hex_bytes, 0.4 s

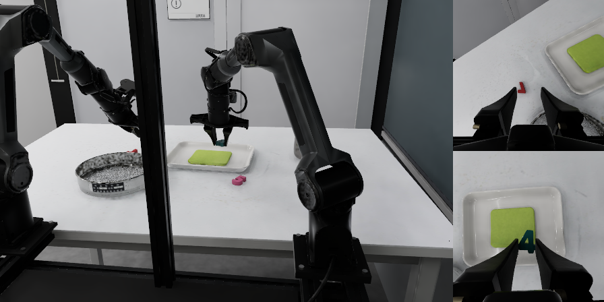R -21 366 1025, 4 93 35, 97 5 -22, 27. L -283 343 1070, 24 76 60, 80 20 -57, 47. Camera 442, 0 36 93, 100 1 0

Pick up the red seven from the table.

81A7D09107CE8477A2FFF7807349346E171879B8EF
